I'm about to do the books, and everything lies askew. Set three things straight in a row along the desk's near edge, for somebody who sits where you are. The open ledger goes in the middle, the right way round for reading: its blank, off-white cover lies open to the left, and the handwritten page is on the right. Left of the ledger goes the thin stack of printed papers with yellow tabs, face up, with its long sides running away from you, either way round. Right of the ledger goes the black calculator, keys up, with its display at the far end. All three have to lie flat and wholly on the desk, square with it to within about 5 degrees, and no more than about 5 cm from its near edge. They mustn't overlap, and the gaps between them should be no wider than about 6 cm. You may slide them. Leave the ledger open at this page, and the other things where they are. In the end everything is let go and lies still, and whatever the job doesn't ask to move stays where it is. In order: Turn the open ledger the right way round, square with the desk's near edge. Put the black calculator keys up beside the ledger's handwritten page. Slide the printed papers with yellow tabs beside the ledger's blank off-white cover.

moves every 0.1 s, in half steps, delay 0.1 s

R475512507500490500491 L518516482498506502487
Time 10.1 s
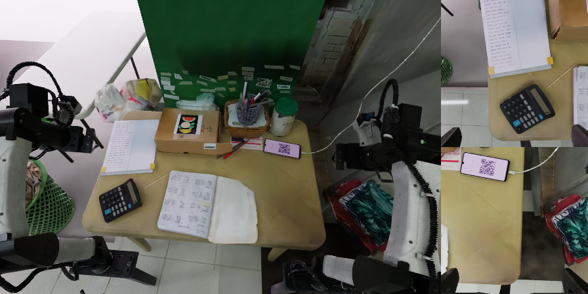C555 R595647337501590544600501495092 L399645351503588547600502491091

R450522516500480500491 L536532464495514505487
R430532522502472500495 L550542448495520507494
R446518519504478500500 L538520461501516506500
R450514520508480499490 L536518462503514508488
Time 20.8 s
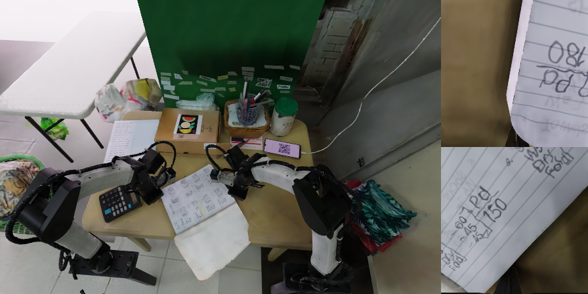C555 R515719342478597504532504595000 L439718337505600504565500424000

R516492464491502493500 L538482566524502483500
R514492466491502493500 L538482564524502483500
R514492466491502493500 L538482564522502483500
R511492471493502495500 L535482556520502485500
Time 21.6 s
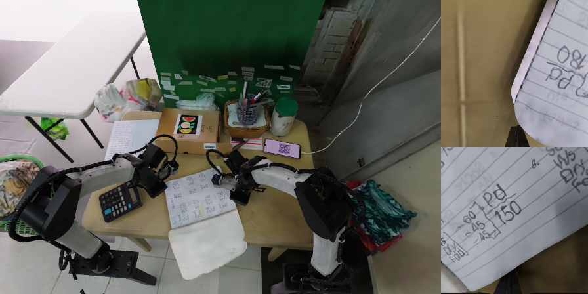C555 R517719335482598498533508594000 L443716346512598516565504424000

R493492513 L504500496
R493492513 L502500496
R493494513 L501500494
R495494511 L501500494
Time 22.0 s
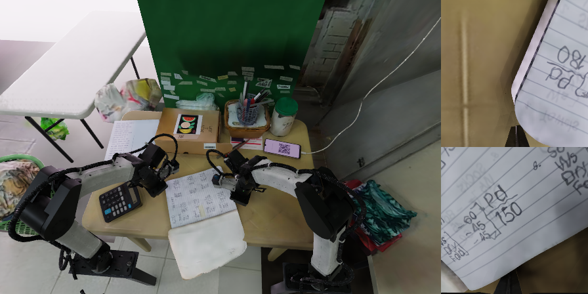C555 R517718335482598498534508594000 L444716346512598516565504424000

R495496511 L501502494
R495498509 L499502494
R495498509 L497502494
R495498509 L497502494
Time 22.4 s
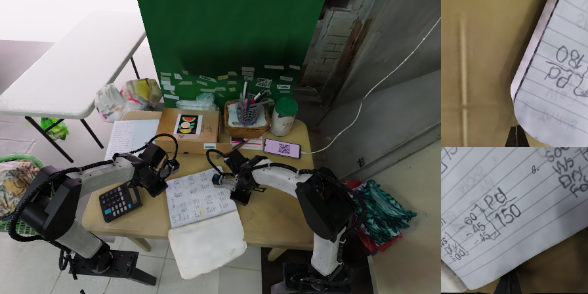C555 R517718336482598499534507594000 L444716346513598515565503424000

R495498509 L497502494
R497498508 L497502494
R497498508 L497502494
R497498506 L498502496
R497498506 L498502496
R497498506 L498502496
R497498506 L498500496
R497498506 L498500496
R496498504 L496500496
R496498504
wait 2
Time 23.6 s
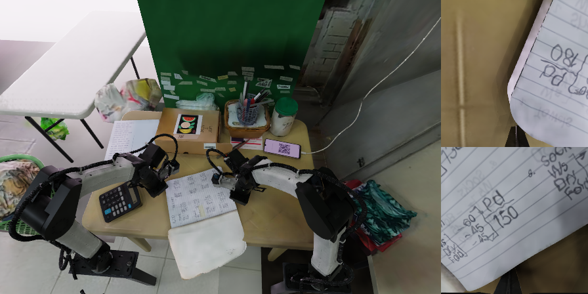C555 R517718336481598500534507594000 L444716346513598514565503424000

hold
R509500493498500500500 L508500499
R518502484 L520498496502500500500
R527502471496502498500 L529498511504498498500
R533506458491504495500 L541498525
R542510447487506493500 L551498542505498495500
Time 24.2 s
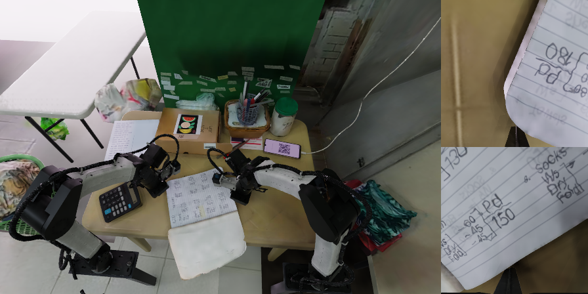C555 R518716335479598502534505594000 L446716346513598514564503423000

R546516442487508493500 L558498549507496495500
R547516436489510493500 L564498549509496493500
R545516434491510493500 L568498548509496493500
R540516433491510493500 L570498548511498495500
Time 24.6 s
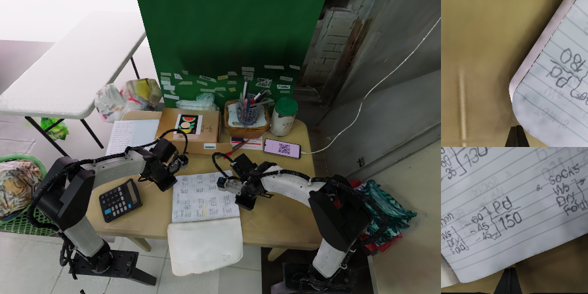C555 R522716330479598503536505593000 L454716353514598515564503423000

R541518435493510491500 L570498548511500495500
R536520431495510491500 L572498546513502494500
R532520430497508490500 L572500544514504496500
R530520432497508488500 L575500541516506496500
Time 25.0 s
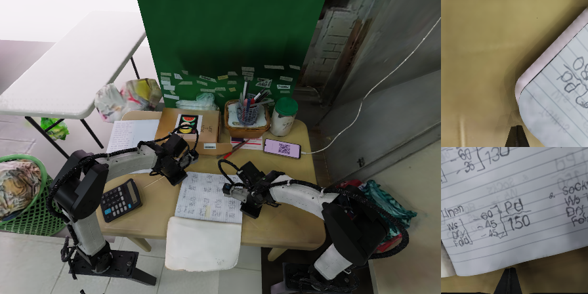C555 R525716321478597505540505592000 L466716359517597517560504420000

R528520434499510488500 L577500539516508496500
R527520438498510486500 L577500535517510494500
R525520439500510486500 L578500533517510494500
R523520441500512486500 L580500529517512494500
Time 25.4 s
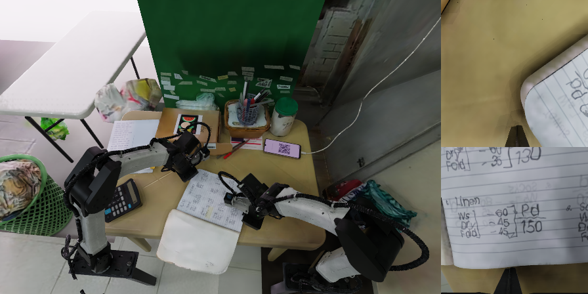C555 R526716314478597506541503591000 L475716363520596520557506418000

R523520441502512484500 L584500526517512492500
R521520441502514484500 L585500522517514492500
R521520443504514483500 L585502518517514490500
R518520446504516481500 L584502516517516490500
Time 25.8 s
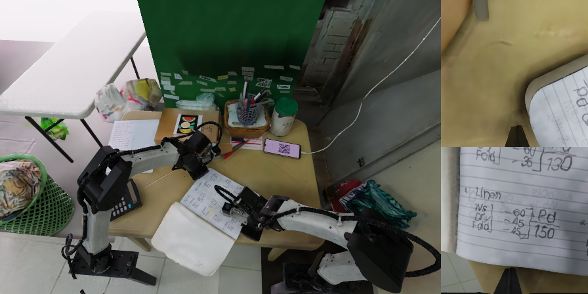C555 R523715305478597509542501591000 L486715365525594523551507415000

R518522446504516479500 L586502514517518490500
R514524450504516479500 L588502512517520488500
R515524456503518477500 L583502506515518488500
R523524471503518477500 L565504504513514488500
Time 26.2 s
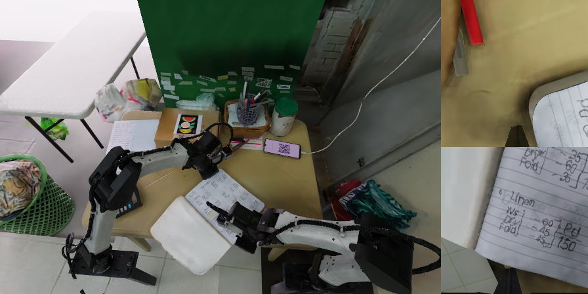C555 R519715297479597511544499590000 L497715366531592526545510411000

R522524479501516478500 L557504503511514489500
R521524487502514480500 L553504504509512489500
R517524488502512480500 L553504504509512491500
R515522488502510480500 L552504500509512491500
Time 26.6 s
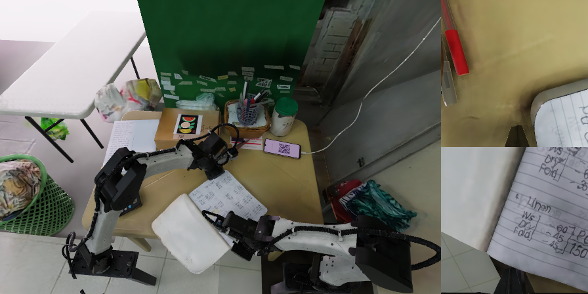C555 R517715294480597512548499588000 L503715367535590526541510409000

R517522490502508480500 L546506499507512491500
R517522494502508480500 L542506499507512491500
R518522496502508480500 L540506499507510491500
R516522498502508480500 L540506499507510491500
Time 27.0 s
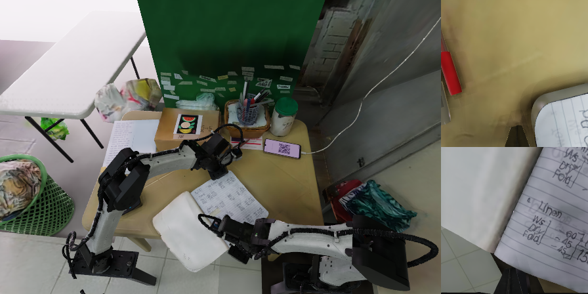C555 R514715292480597512549500587000 L507715366539589526537511408000

R516522498504506479500 L540506499505510491500
R520524500504506479500 L536506500505508493500
R526524501504506479500 L528508499505506495500
R531524504504506479500 L524508499505506495500
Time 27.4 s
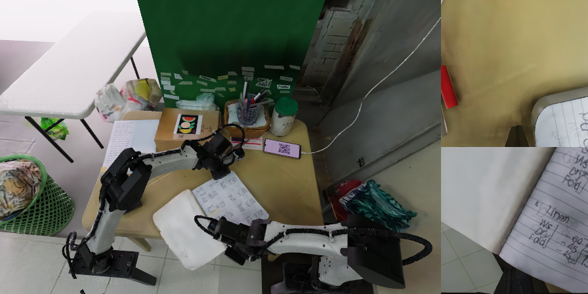C555 R512715291480597511550500587000 L509715366541588525536510407000

R531522504504504479500 L522508497505506495500
R531522504504504479500 L520508498505504495500
R531522504504504479500 L520508498505504495500
R533522504504504481500 L516508498
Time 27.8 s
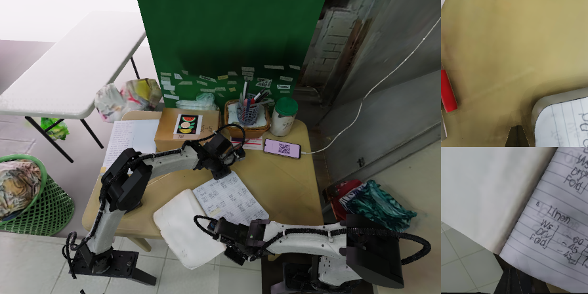C555 R512716291481598512550499586000 L511714367543586526535511407000

R533520504504504483500 L508510497
R531518504504502485500 L502510498
R527516505503502488500 L498510496
R518506502501502494500 L493510495
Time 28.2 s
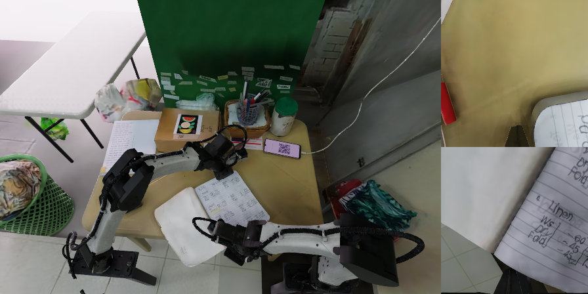C555 R514718292487598514551494586000 L512714367544585527534512407000

R510500497 L491510495
R505500493 L491510495
R501498494 L491510495
R499496494 L491508495
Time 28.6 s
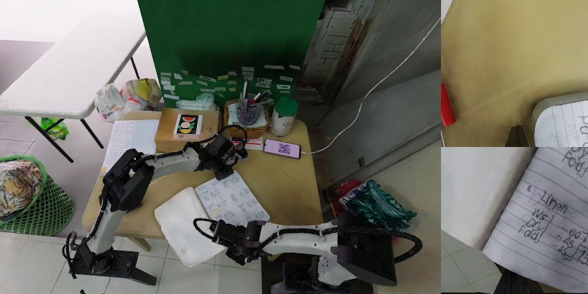C555 R516718293489598515551492586000 L513715367545585527534512407000

R497494494 L491508495
R497494494 L494506497
R495494495 L494504499
R495496495 L496502498
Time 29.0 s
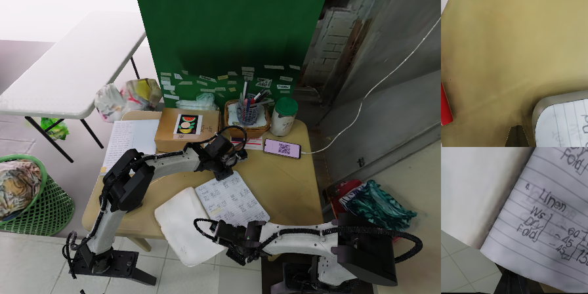C555 R516718292489598515551493586000 L512715367544585527534512407000

R495498495 L496502498
R498498496 L496502498
L496502498
L496502498
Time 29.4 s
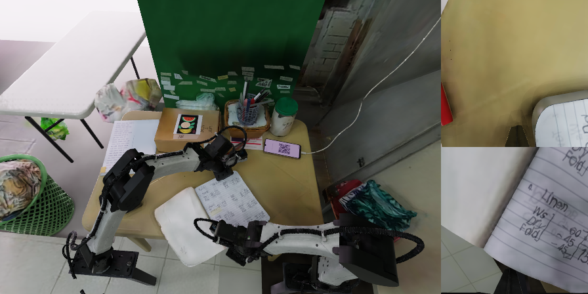C555 R516718292488598514551494586000 L512715366544586527534512407000

L496502498
hold
hold
L500496502
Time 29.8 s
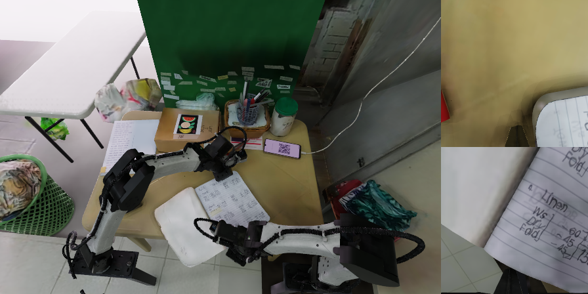C555 R516718292488598514551494586000 L511716366543586526534511407000

L500496502
R488500499 L506496501500502498500
R477500497 L510496501502506496500
R464500498500502502500 L523496503501510492500
R450500502 L535496504501512490500
R438500507502504502500 L547494506502516484500
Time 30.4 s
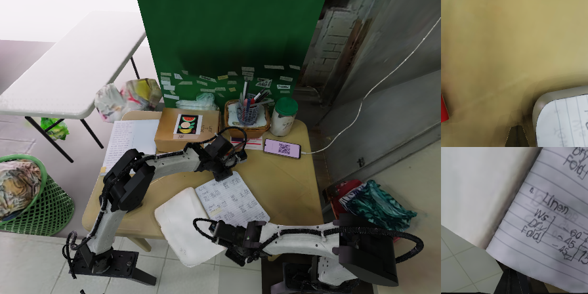C555 R514718291488598513552495585000 L512717366543587525532512406000

R433502512504504504500 L557486509504518479500
R426500521507506507500 L564482511503520477500
R425498529509506507500 L568482512505520475500
R424498537509506509500 L570482512505520473500
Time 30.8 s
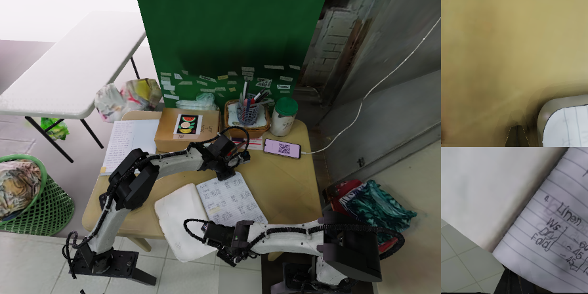C555 R507718292489599512553495584000 L517718367548585522525510404000

R428498541511504509500 L566482510505520475500
R444500537511504507500 L555482508503516477500
R450500536511504507500 L549482508502514480500
R454500540511504505500 L545484507502512480500
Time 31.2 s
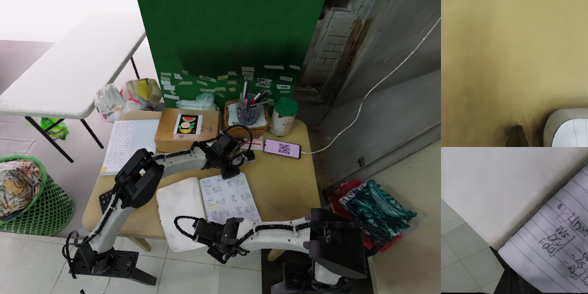C555 R501718293488598513554496584000 L523718368555581518519509402000

R455500542513504505500 L545482509502512482500
R459502543513504505500 L539482509502510482500
R467502542512504503500 L535484510502508484500
R469504544512504503500 L533484508502508484500
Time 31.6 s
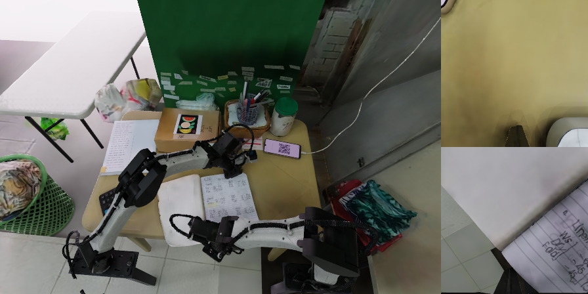C555 R497718295487598513554496584000 L526718368558580516516508402000

R469502546512504503500 L533484510502508484500
R469504546514504502500 L533484510500508484500
R473504543512504501500 L529484511500506486500
R478504539512504501500 L525484509501504488500
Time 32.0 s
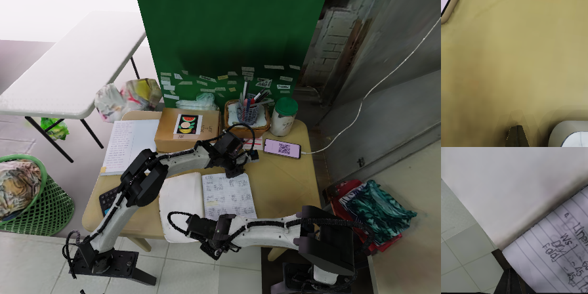C555 R495717296486598514555496583000 L528718368561578514514507401000

R482504536512502501500 L519484508503502490500
R484504534512502501500 L517484508503502490500
R484504534512502501500 L515484508503502490500
R484504534512502501500 L515484508503502490500
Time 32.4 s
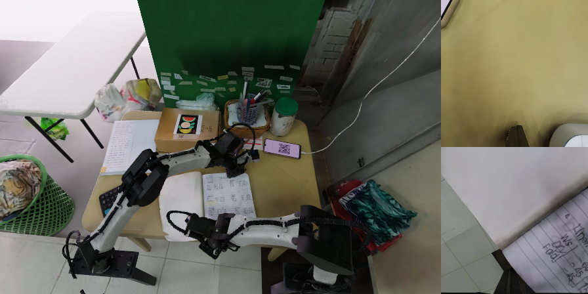C555 R495717297486598514555496583000 L529718368561578514514507401000

R488504532512502501500 L515484506503502492500
R493504527510502499500 L513486507501502492500
R496504521510502499500 L509488505
R498502514506502499500 L505492505
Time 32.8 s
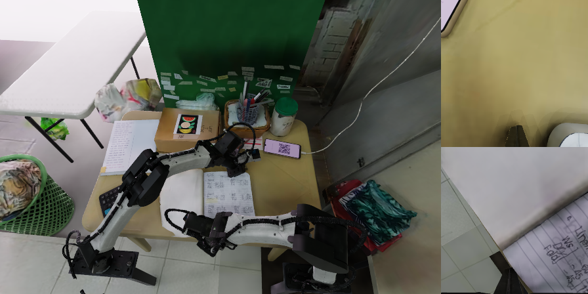C555 R493718300486597518556493583000 L530716369564576513513507401000

R501502506 L500496504
L498498504
L496500504
R504500498 L496502502
